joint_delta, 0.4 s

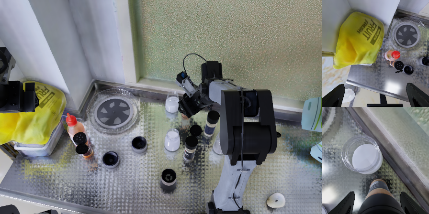R joints -4 104 64 -24 -20 -34, 413 -200 62, 43 32 -85, 58 -82 -1, 68. L joints 13 76 98 -84 6 12, 271 275 316, 48 1 -88, 0 -100 -1, 92. Camera -139 -46 805, 60 -6 -80, -10 -100 0

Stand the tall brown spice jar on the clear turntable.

R500503496504513513499
